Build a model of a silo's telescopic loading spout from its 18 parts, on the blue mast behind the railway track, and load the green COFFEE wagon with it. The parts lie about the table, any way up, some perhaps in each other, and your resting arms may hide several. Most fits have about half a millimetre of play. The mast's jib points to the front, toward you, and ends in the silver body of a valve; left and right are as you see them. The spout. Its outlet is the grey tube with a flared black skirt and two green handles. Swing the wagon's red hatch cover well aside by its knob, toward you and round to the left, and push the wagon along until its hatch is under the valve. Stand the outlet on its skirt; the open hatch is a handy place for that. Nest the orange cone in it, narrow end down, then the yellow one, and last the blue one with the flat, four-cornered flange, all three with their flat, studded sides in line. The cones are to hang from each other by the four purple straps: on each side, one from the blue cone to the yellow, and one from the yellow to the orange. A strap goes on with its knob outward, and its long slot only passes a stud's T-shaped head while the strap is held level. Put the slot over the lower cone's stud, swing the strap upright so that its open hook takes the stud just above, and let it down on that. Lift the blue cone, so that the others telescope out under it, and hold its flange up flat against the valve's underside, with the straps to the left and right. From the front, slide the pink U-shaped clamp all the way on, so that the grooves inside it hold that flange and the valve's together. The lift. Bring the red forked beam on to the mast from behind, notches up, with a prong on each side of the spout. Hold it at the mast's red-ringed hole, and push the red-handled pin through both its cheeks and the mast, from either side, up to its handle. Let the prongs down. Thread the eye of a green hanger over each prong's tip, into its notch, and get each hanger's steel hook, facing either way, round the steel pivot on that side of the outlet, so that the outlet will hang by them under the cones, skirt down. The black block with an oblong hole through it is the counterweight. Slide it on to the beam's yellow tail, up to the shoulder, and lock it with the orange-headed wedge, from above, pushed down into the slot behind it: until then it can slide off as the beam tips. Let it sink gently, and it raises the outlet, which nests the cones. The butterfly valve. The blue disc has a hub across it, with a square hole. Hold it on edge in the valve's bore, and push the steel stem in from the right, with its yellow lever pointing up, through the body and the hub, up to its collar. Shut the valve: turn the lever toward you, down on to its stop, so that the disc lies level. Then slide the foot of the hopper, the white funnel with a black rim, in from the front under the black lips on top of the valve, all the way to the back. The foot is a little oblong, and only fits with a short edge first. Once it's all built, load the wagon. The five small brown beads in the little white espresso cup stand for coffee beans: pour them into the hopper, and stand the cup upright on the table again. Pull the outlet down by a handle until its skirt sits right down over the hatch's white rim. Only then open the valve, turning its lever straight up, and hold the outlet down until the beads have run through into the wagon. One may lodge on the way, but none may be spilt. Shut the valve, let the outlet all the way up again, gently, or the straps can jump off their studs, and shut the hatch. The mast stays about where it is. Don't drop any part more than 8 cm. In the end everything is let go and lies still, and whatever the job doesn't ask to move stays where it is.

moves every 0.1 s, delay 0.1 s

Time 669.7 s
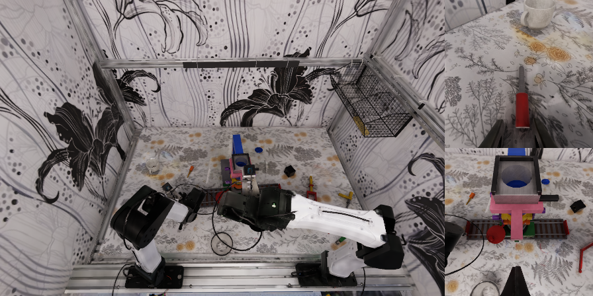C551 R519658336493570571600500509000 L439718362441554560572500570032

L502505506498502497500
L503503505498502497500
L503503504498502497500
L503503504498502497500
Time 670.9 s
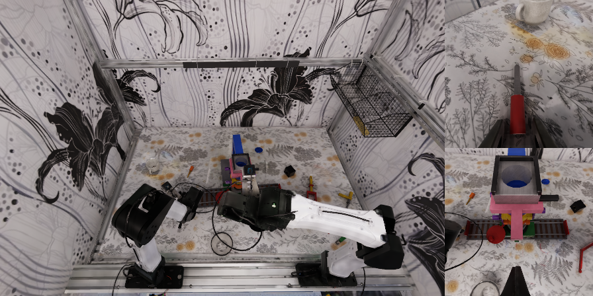C551 R519658336493570571600500509000 L439720364444557560573499568032

L500499500501500500468
L500499500501500500468
L500499500500500501486
L500499500500500501485
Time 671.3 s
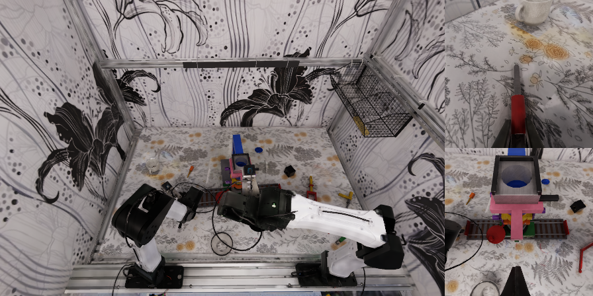C551 R519658336493570571600500509000 L439720364445557561573499568015

L500499500500500501485
L500491499
L500483499
L500469500
L501458502
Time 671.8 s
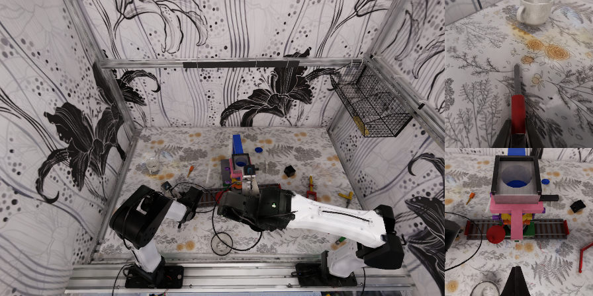C551 R519658336493570571600500509000 L439718364444557560573499568015

L501468501
L499483498
L497499495496499503490
L497501496496500502490
